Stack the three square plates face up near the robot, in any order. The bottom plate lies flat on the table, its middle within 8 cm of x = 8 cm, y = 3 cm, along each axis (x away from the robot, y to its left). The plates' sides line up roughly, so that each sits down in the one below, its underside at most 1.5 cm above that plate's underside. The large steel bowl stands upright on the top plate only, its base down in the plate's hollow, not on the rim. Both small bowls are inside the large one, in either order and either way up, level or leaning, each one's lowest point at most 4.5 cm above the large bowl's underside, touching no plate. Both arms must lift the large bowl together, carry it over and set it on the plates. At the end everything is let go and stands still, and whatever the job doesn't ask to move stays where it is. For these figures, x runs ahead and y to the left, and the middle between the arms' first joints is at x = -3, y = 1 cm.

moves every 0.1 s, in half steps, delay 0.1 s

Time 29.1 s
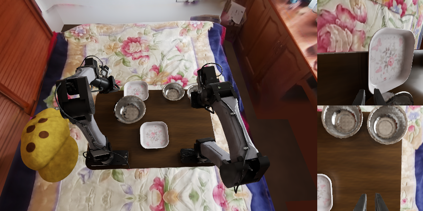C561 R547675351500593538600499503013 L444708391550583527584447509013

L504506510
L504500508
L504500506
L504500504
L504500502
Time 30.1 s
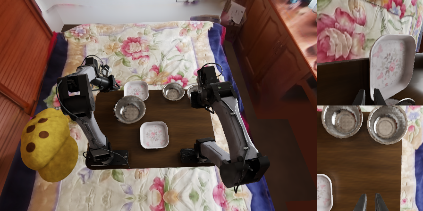C561 R547675351500593538600499503013 L444709394551582528584446507013

L502502492
L500502494
L500502494
hold
hold
hold
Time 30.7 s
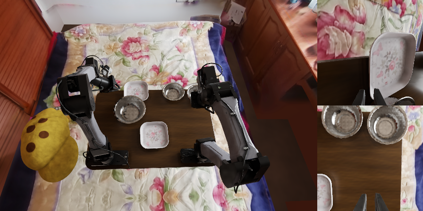C561 R547675351500593538600499503013 L444709393551582526583445508013

L508512504500500502509
L518522511500500502509
L531544519500502502505
L543562528
L539558528
L527548523504496502500
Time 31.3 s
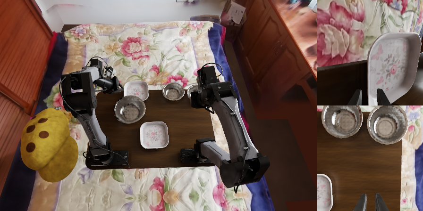C561 R547675351500593538600499503013 L449715395553582523583445507021

L511528517506494502500
L501516514506494504500
L502512510504496504500
L502512506
L502512504
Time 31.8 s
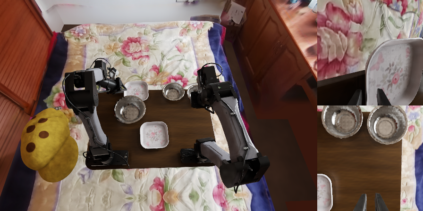C561 R547675351500593538600499503013 L451718397553581524583444507021

L502512504
L500512502
L498512500
L496508500
L498504500
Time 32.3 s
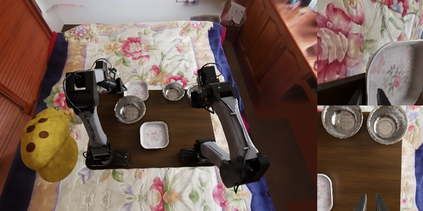C561 R547675351500593538600499503013 L451719397551582525583445507021

hold
hold
hold
hold
L500498498500500500478
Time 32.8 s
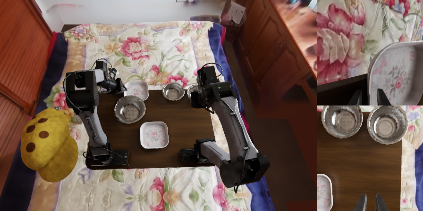C561 R547675351500593538600499503013 L451719397551582526584446507021

L500498498500500500478
L500498500500500500493
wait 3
L498500504
L498498510
L497492524
L498488536
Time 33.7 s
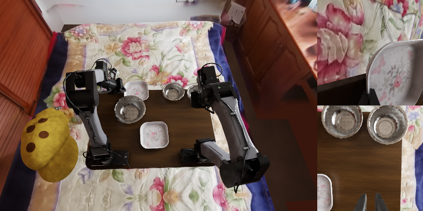C561 R547675351500593538600499503013 L452719398552581526583445507002

L496480548
L498478548
L498456538
L503434528
L508406510
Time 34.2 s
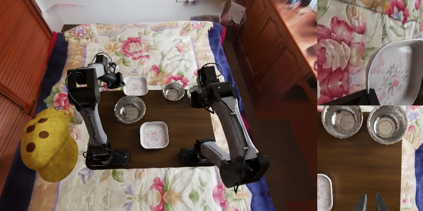C561 R547675351500593538600499503013 L450716406549583528585448507002

L512390495496502494498
L526400449496502494498
L538404414498502494498
L552418372502502494498
L559438350502502492498
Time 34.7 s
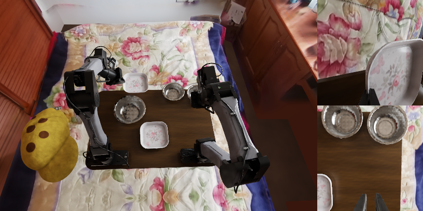C561 R547675351500593538600499503013 L453704400549584525585448508002

L561460343502502492498
L561466353506500492498
L558466362510498494498
L558466368512498493498
L558468370512496493498
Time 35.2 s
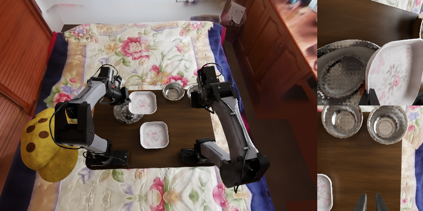C561 R547675351500593538600499503013 L466700361550584520585448506002

L558472368510496492498
L554482372506494492498
L548492374502492492498
L530524403496486494498
L515548435492484496498
